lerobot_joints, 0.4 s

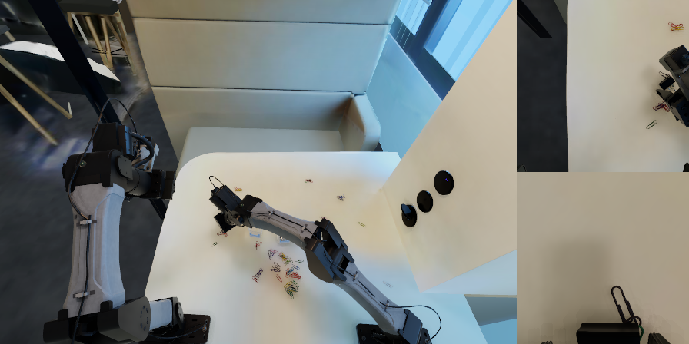R joints 58 153 136 -44 8 14, 353 204 21, 37 33 -87, 66 -75 0, 53. L joints 13 77 98 -84 6 10, 276 357 316, 47 0 -88, 2 -100 1, 92. Camera -87 72 846, 63 2 -78, 5 -100 1
{"right_j1.pos": 58.0, "right_j2.pos": 153.4, "right_j3.pos": 136.4, "right_j4.pos": -44.2, "right_j5.pos": 8.0, "right_j6.pos": 14.2, "right_grip.pos": 58, "left_j1.pos": 13.4, "left_j2.pos": 77.3, "left_j3.pos": 98.5, "left_j4.pos": -83.8, "left_j5.pos": 6.3, "left_j6.pos": 10.3, "left_grip.pos": 100}

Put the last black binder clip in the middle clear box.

{"right_j1.pos": 58.0, "right_j2.pos": 153.4, "right_j3.pos": 136.4, "right_j4.pos": -44.2, "right_j5.pos": 8.0, "right_j6.pos": 14.2, "right_grip.pos": 29, "left_j1.pos": 13.4, "left_j2.pos": 77.3, "left_j3.pos": 98.5, "left_j4.pos": -83.8, "left_j5.pos": 6.3, "left_j6.pos": 10.3, "left_grip.pos": 100}
